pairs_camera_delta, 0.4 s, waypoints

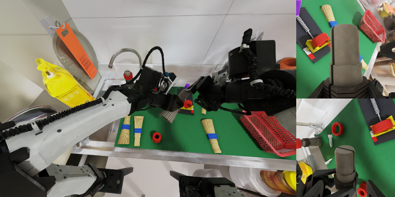R 178 -14 386, -29 1 96, 69 70 20, 59. L 128 21 431, 86 19 48, 44 19 -87, 52. Camera 556, -3 -56 -83

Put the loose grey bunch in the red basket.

R: position x=-11 y=-5 z=+54 rotation rx=+1.6 ry=-0.1 rz=-0.9 grip=+1 | L: position x=+0 y=+0 z=-2 rotation rx=+0.3 ry=+0.9 rz=+0.4 grip=-41
